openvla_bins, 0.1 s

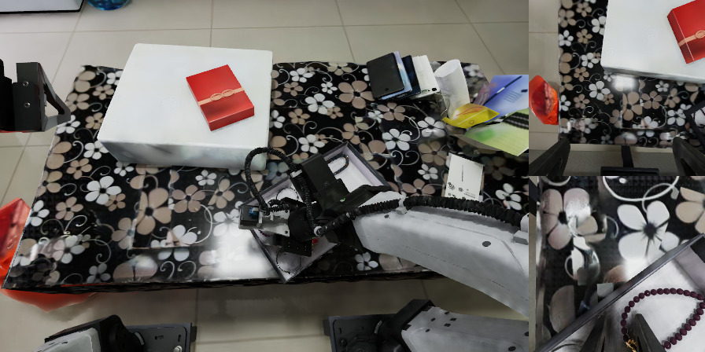R 11 124 551, -57 36 74, 5 -88 47, 26. L -292 -73 316, -5 0 100, 100 -7 5, 94. Camera 566, 2 -46 -89

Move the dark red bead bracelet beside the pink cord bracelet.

128 128 128 128 128 127 68 128 128 128 128 128 128 255
